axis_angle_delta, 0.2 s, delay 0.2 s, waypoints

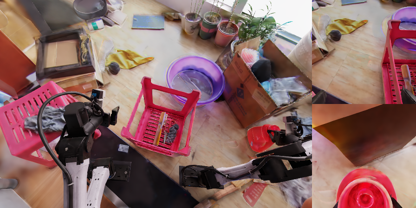R 250 -603 204, 66 7 -75, 9 -100 -1, 53. L 244 231 383, 82 -17 -54, -20 -98 1, 91. Camera -25 16 1001, 43 1 -90, 7 -100 2

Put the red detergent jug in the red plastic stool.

right position: -1.7 4.9 8.1; rotation: 0.83 -0.48 -0.27 0.5; gripper: 1.1
left position: 0.0 0.0 0.0; rotation: 0.53 -0.42 -0.74 0.3; gripper: 9.2
